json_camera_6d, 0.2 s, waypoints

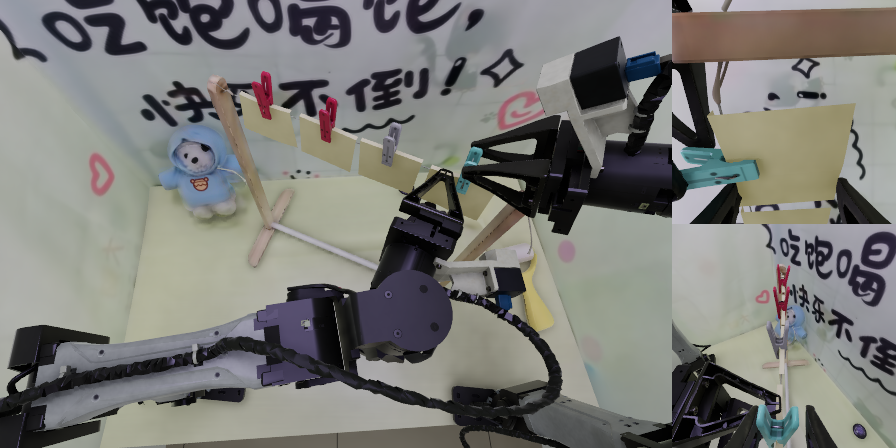R 147 -65 328, -84 -21 49, 43 -82 39, 33. L 119 -34 384, 43 -80 41, 1 46 89, 67. Camera 754, 0 -41 -91
{"right": {"position": [0.147, -0.065, 0.328], "rotation": [-0.321, -0.538, -0.780, 0.429, -0.816, 0.387], "gripper": 0.033}, "left": {"position": [0.119, -0.034, 0.384], "rotation": [0.903, 0.379, -0.202, 0.005, 0.460, 0.888], "gripper": 0.067}}

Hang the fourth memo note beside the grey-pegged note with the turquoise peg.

{"right": {"position": [0.147, -0.062, 0.326], "rotation": [-0.314, -0.543, -0.779, 0.429, -0.813, 0.394], "gripper": 0.033}, "left": {"position": [0.118, -0.034, 0.384], "rotation": [0.902, 0.380, -0.203, 0.007, 0.458, 0.889], "gripper": 0.057}}
